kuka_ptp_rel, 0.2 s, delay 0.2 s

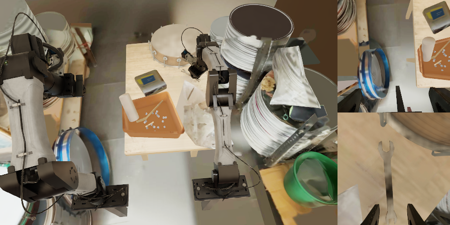R joints 0 149 135 -58 -7 -42, 575 -213 28, 31 11 -94, 65 -75 13, 38. L joints 13 77 98 -83 6 11, 277 274 306, 47 -1 -88, 0 -100 2, 92. Camera -174 -29 833, 54 -3 -84, -7 -100 -1

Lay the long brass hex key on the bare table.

R: PTP_REL {A1 0.46, A2 -3.56, A3 -1.10, A4 -0.59, A5 0.67, A6 3.55}
R: GRIP(39.1)
